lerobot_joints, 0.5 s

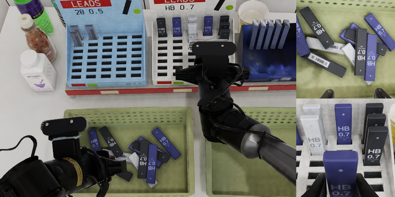R joints 45 114 -83 -78 37 98, 465 -14 152, 87 7 -49, 7 -100 -3, 19. L joints -48 57 -50 14 60 -56, 203 175 182, 43 -18 -88, 7 -97 23, 30. Camera -3 -3 879, 44 14 -89, 10 -99 -10
{"right_j1.pos": 45.0, "right_j2.pos": 113.7, "right_j3.pos": -83.5, "right_j4.pos": -78.4, "right_j5.pos": 37.1, "right_j6.pos": 98.5, "right_grip.pos": 19, "left_j1.pos": -47.8, "left_j2.pos": 57.3, "left_j3.pos": -49.7, "left_j4.pos": 14.3, "left_j5.pos": 60.0, "left_j6.pos": -56.2, "left_grip.pos": 30}

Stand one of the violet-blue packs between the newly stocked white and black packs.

{"right_j1.pos": 44.3, "right_j2.pos": 115.0, "right_j3.pos": -85.0, "right_j4.pos": -79.4, "right_j5.pos": 37.1, "right_j6.pos": 97.2, "right_grip.pos": 8, "left_j1.pos": -48.6, "left_j2.pos": 57.7, "left_j3.pos": -49.5, "left_j4.pos": 16.9, "left_j5.pos": 59.9, "left_j6.pos": -56.6, "left_grip.pos": 30}
